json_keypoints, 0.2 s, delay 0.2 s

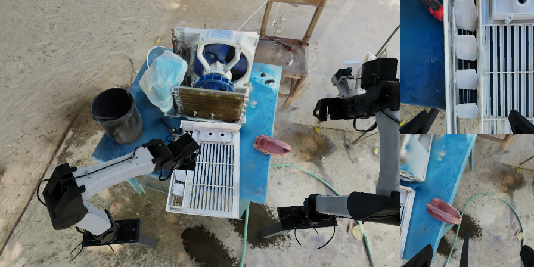R 275 -419 307, 48 0 -88, -1 -100 0, 95. L 228 99 117, 39 -9 -92, -18 -98 1, 90. Camera -110 24 882, 51 -1 -86, -7 -100 -3
{"right": {"points": [217.5, -418.8, 413.0, 275.3, -361.6, 307.7, 274.1, -476.2, 307.2]}, "left": {"points": [180.6, 108.9, 226.7, 218.0, 44.8, 117.6, 237.7, 152.5, 116.0]}}

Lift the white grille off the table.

{"right": {"points": [217.5, -418.7, 413.0, 275.2, -361.5, 307.8, 274.1, -476.1, 307.2]}, "left": {"points": [180.5, 110.1, 219.4, 220.2, 49.3, 109.2, 238.1, 157.7, 110.6]}}
